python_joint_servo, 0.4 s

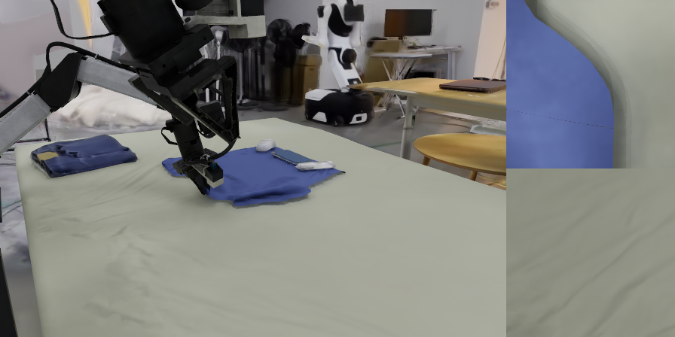R joints -13 77 99 -84 -6 -12, 276 -392 316, 50 1 -87, 3 -100 0, 92. L joints -22 143 123 -56 -5 64, 510 163 19, 27 0 -96, -96 -7 -27, 10. Camera 103 -792 402, 48 83 -30, 87 -50 0
right.servo_j([-0.225, 1.342, 1.733, -1.461, -0.112, -0.217])
right.gripper.move(0.092)
left.servo_j([-0.382, 2.500, 2.149, -0.978, -0.093, 1.125])
left.gripper.move(0.010)

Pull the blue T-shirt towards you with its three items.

left.servo_j([-0.374, 2.440, 2.121, -0.975, -0.100, 1.144])
left.gripper.move(0.000)
